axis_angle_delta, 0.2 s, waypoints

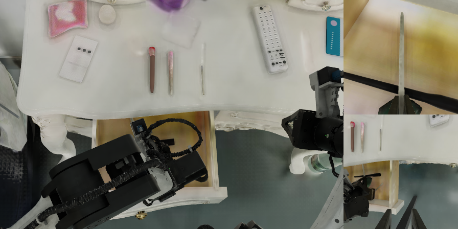R 237 -321 177, 47 25 -85, 0 -96 -28, 24. L 257 -43 -83, 65 18 -74, 34 -94 7, 6. Camera -4 4 895, 34 -12 -93, -3 -99 11

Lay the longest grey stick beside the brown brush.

right position: 0.0 0.0 0.0; rotation: 0.43 0.83 -0.35 0.1; gripper: 2.4
left position: -3.6 -0.3 4.8; rotation: 0.03 0.63 0.77 10.8; gripper: 0.0
